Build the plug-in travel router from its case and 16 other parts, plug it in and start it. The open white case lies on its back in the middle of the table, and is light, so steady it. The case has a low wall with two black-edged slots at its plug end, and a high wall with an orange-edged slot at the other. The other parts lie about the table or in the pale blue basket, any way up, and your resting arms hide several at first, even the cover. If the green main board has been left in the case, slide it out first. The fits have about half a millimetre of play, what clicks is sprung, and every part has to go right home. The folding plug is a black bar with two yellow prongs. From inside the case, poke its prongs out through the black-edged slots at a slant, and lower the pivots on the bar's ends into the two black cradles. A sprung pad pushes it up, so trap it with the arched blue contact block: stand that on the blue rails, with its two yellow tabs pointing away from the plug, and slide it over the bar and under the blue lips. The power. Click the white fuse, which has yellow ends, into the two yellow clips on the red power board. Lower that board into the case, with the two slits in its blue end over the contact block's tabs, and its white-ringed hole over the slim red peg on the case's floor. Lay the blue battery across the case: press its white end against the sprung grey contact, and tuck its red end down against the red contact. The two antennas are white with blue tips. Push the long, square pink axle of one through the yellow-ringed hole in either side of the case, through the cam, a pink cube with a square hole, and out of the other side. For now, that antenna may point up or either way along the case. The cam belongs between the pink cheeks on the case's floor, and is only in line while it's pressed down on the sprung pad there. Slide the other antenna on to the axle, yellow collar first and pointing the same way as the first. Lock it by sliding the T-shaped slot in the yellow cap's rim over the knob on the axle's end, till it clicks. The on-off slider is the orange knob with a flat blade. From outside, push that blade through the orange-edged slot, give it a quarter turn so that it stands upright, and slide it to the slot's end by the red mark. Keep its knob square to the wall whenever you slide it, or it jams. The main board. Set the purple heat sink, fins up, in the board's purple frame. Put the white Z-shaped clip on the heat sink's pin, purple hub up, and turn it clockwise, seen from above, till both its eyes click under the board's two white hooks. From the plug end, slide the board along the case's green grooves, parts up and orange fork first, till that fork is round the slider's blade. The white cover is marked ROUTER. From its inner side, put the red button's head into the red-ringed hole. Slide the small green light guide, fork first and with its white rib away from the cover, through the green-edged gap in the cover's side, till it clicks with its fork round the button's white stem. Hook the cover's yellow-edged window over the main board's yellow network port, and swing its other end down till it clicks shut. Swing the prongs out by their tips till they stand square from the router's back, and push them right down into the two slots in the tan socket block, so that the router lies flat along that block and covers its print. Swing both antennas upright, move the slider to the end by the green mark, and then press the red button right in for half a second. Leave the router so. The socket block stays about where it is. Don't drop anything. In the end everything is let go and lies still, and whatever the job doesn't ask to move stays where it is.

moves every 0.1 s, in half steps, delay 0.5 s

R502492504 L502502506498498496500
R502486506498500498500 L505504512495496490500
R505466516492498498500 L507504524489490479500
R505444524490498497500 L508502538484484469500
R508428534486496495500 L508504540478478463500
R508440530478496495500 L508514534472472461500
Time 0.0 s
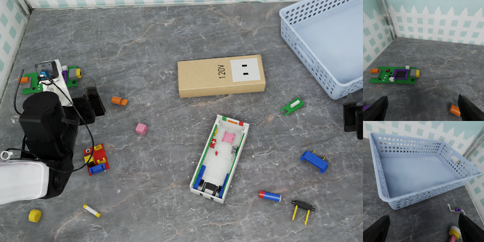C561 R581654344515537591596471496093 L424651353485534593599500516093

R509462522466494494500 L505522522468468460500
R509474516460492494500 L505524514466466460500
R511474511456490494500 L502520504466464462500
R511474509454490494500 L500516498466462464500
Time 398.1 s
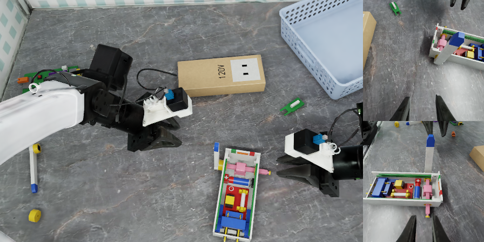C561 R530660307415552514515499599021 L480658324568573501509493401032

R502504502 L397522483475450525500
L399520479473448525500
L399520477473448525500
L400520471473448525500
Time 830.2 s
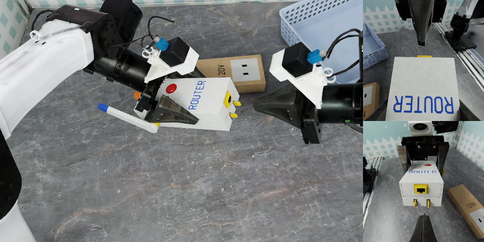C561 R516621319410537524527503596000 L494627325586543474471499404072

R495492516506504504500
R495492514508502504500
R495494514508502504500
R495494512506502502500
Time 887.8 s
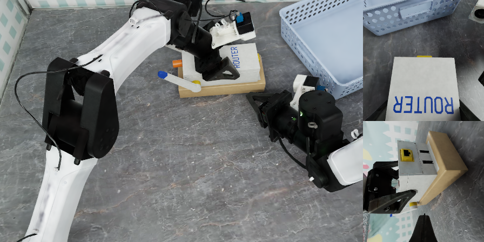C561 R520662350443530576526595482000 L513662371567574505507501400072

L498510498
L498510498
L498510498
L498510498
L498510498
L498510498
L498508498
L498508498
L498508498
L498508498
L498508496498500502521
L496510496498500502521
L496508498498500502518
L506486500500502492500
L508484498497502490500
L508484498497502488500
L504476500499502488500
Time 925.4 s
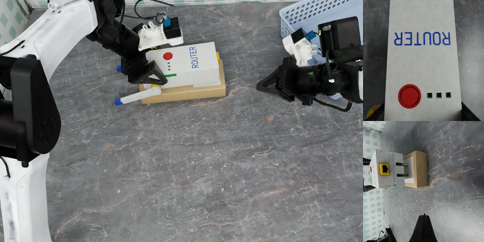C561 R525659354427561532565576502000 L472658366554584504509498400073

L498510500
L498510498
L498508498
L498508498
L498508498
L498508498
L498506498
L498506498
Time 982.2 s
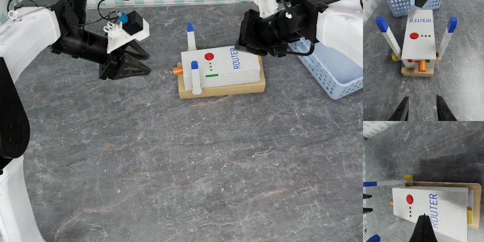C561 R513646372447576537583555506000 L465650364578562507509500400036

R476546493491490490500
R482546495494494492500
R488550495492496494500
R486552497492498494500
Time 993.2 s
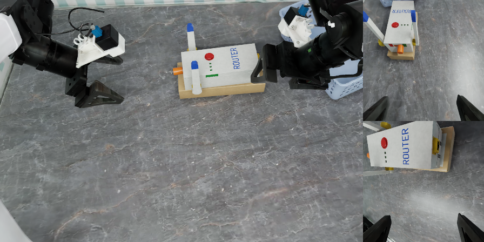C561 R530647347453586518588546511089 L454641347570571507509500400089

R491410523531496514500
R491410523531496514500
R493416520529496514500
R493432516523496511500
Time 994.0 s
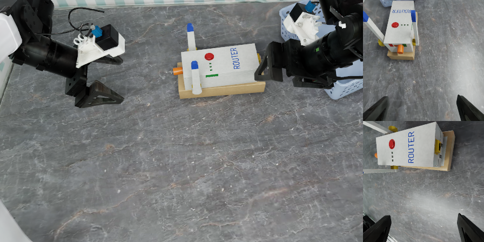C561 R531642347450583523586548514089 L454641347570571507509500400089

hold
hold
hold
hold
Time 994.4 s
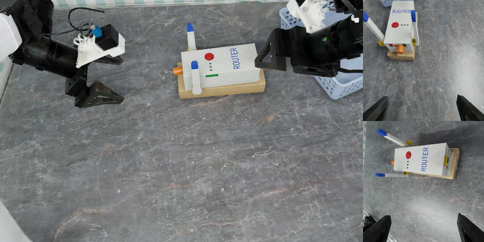C561 R530635348446579529584550520089 L454641347570571507509500400089

hold
hold
hold
hold
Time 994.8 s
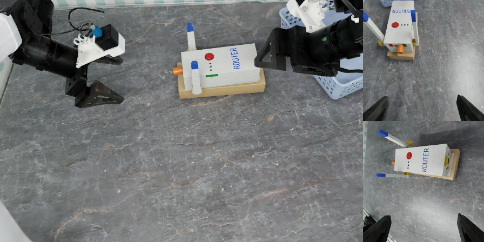C561 R530635349446579529584550520089 L454641347570571507509500400089

hold
hold
hold
hold
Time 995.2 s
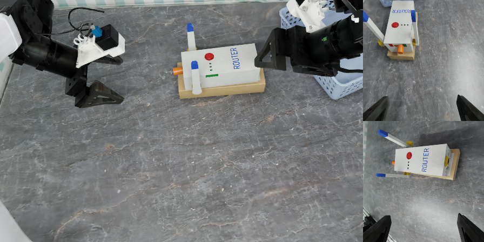C561 R530635349446579529584550520089 L454641347570571507509500400089

hold
hold
hold
hold
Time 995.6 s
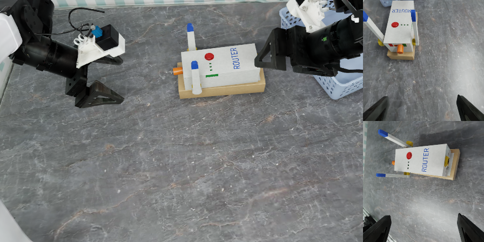C561 R530635349446579529584550520089 L454641347570571507509500400089

done
